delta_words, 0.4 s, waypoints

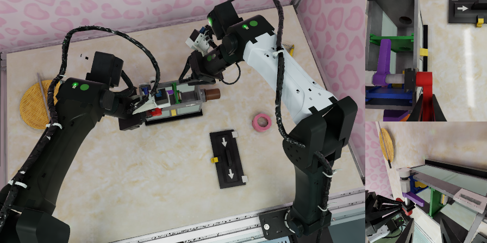R 14 608 296, -68 72 -16, 70 70 15, 34. L -95 632 204, 49 87 10, 19 1 -98, 11. Camera 767, 0 96 28, 100 0 0

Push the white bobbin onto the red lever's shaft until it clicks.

R right 0 tipaway 0 open 1 L right 1 down 2 near 1 tipaway 0 close 11
